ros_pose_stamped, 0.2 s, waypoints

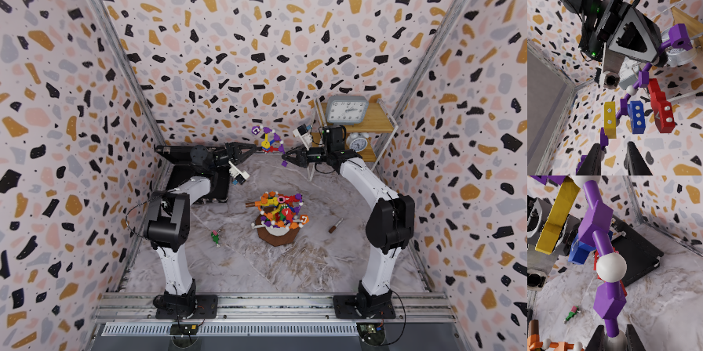R 459 -38 284, 24 92 -31, 85 -35 -40, 15. L 449 87 332, 23 -95 20, 51 -6 -86, 23. Camera -129 62 879, 64 -2 -77, 0 -100 2
right_pose: {position: {x: 0.4593, y: -0.0376, z: 0.2838}, orientation: {x: -0.732, y: -0.348, z: -0.376, w: 0.449}}
right_gripper: {position: 0.0151}
left_pose: {position: {x: 0.4489, y: 0.0865, z: 0.3319}, orientation: {x: 0.087, y: 0.628, z: -0.722, w: 0.279}}
left_gripper: {position: 0.0226}

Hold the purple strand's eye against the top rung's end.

right_pose: {position: {x: 0.4605, y: -0.0374, z: 0.2789}, orientation: {x: -0.734, y: -0.347, z: -0.374, w: 0.448}}
right_gripper: {position: 0.0000}
left_pose: {position: {x: 0.4510, y: 0.0868, z: 0.3330}, orientation: {x: 0.080, y: 0.627, z: -0.722, w: 0.281}}
left_gripper: {position: 0.0223}
